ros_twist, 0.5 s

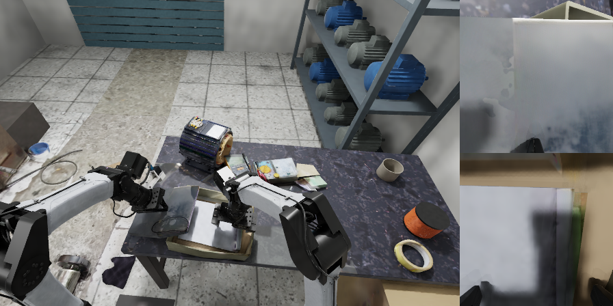R 292 -84 35, -1 8 -100, -17 -98 -8, 94. L 327 142 86, 14 -49 -86, -13 -87 47, 0. Camera -71 -63 801, 67 -1 -74, 2 -100 2

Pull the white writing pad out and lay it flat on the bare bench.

right_twist: {linear: {x: 0.003, y: 0.001, z: -0.021}, angular: {x: 0.00, y: 0.00, z: 0.00}}
right_gripper: {position: 0.094}
left_twist: {linear: {x: 0.000, y: 0.000, z: 0.000}, angular: {x: 0.00, y: 0.01, z: 0.00}}
left_gripper: {position: 0.000}
